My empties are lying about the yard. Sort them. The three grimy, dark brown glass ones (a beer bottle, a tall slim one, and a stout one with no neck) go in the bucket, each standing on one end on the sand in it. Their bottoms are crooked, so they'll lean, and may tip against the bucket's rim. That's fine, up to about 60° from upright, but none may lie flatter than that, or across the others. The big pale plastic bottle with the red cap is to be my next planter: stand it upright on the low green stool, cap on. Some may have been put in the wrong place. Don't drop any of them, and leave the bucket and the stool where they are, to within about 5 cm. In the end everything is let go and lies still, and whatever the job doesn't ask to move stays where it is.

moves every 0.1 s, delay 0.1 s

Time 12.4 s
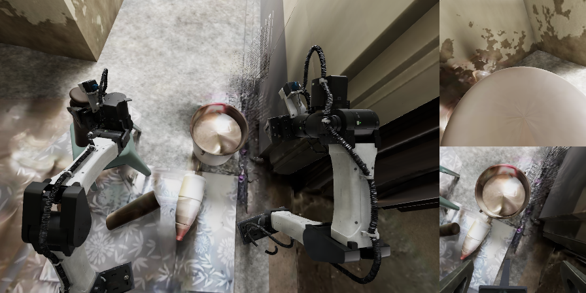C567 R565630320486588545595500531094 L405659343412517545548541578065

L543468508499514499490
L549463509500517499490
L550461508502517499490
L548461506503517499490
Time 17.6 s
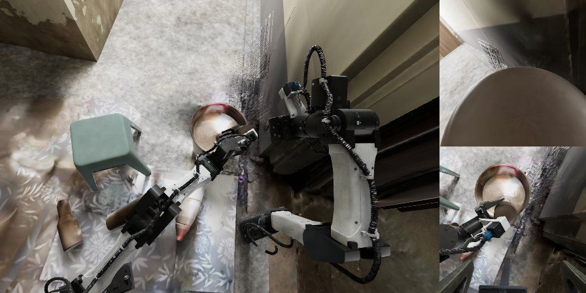C567 R565630320486588545595500531094 L553687341558529576563543435065

L519479498510507490490
L519474498511507490490
L519472498510507489490
L519475496509507490490
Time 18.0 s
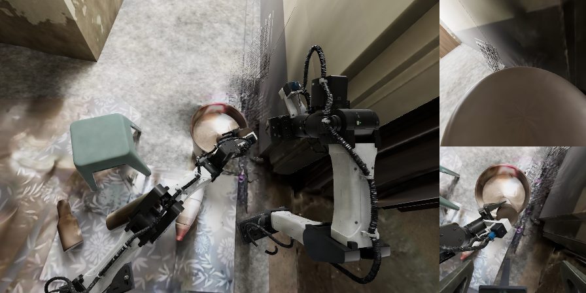C567 R565630320486588545595500531094 L554690341559528576562544435065

L519477496509507490490
L519480495508508491490
L519481494507508491490
L518481494507507491490
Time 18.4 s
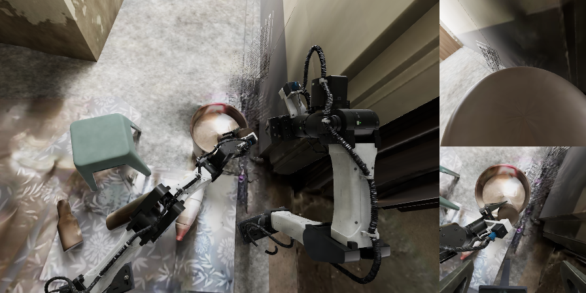C567 R565630320486588545595500531094 L554690342560526576562545436065

L517481494506507492490
L517481494506507492490
L516480494505507492490
L516480494505507492490
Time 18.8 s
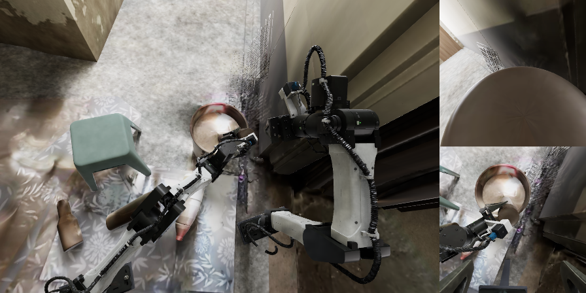C567 R565630320486588545595500531094 L555690342560525576563545436065

L516480494505507492490
L515481494505507492490
L512481495505505493490
L508481497504503494490
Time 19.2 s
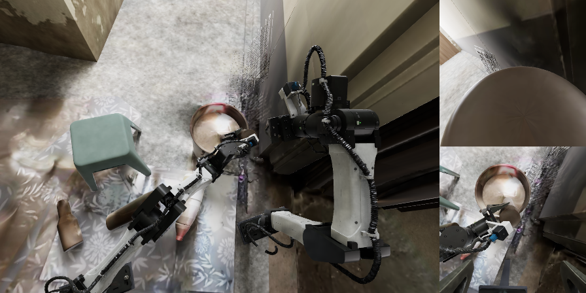C567 R565630320486588545595500531094 L558690340564522573560544434065

L504482500504501495490
L500484503503499496490
L497487505503498497490
L496491505
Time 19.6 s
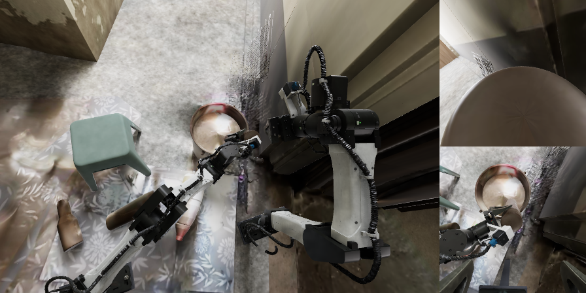C567 R565630320486588545595500531094 L560687339567518572560543433065

L496494504
L496497504
L497497502
L498497502
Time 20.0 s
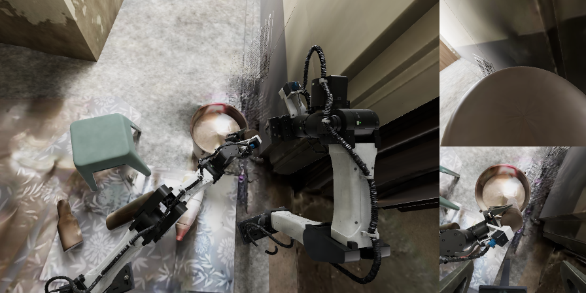C567 R565630320486588545595500531094 L560687339567517572561544434065

L498498501
L499498501
L499498501
L499498501
L499498501
L500498500
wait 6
L499502501
L498505502
L497508503
L497510502
L497513503
L497515503
L497517503
L497516503500501500529
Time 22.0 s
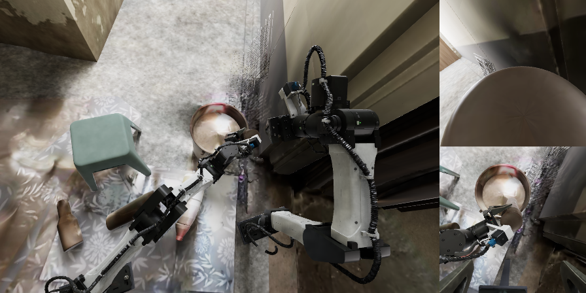C567 R565630320486588545595500531094 L559686339566517573561544434065

L498517502500501500529
L499519501499501501526
L496541499493501506500
L494556497489501509500
